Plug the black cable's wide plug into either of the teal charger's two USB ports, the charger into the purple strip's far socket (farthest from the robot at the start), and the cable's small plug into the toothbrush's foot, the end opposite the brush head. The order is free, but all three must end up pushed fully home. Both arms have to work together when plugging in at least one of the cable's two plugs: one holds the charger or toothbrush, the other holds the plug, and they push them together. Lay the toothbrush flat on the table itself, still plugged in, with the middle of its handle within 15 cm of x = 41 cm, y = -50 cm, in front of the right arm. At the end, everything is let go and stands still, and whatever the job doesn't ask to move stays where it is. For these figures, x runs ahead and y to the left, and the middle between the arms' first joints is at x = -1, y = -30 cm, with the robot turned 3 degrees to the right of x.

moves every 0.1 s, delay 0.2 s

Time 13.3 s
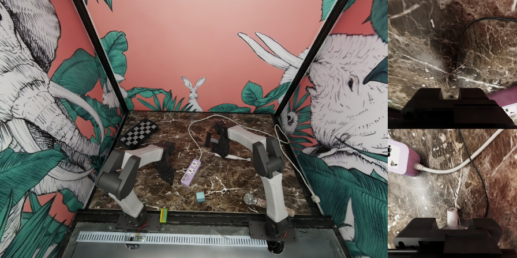C550 R548709374481598504524501597021 L473716332504600491586501551006

R495464489495505504490 L500461490495500499494
R475449489495513516490 L517444511508500488494
R458439485495521527490 L531433528519500477494
R447433476491526537490 L540424538529501467494
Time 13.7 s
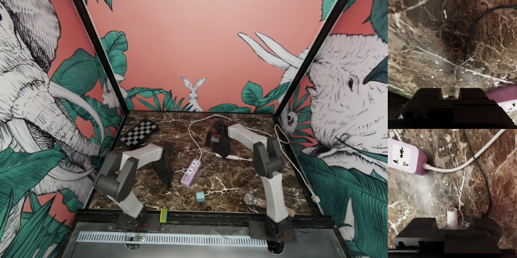C550 R548705372480598498525507597021 L471710328502599485586506551006

R441426469489528543490 L544420542534503462494
R442425463484526545490 L542417540538506461494
R444429458480523545490 L541413539540508461494
R449434456476518543490 L536411533542511464494
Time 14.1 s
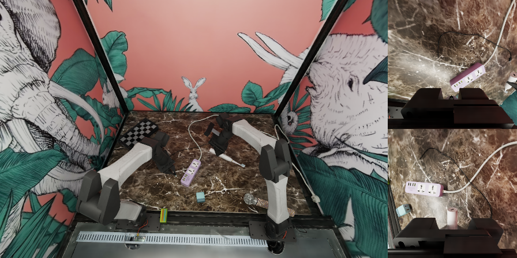C550 R535690365451587498540525588021 L481690338529595514581468548006

R454436455473514542490 L532412526544513466494
R461440453473508539490 L525424516541513471494
R467443452473504536490 L519436507537513476494
R477456458478501528490 L513454502528510483494
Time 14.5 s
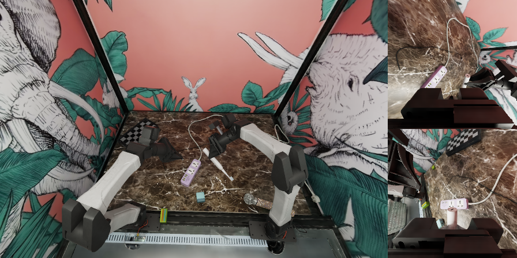C550 R522675352422562492540559570021 L490666349560566545565427521006

R484467463483499521490 L509466500522508488494
R491479473490498513490 L505481498513505493494
R496488480495499507490 L502491497507503496494
R499488488499499504490 L501494497503502498494
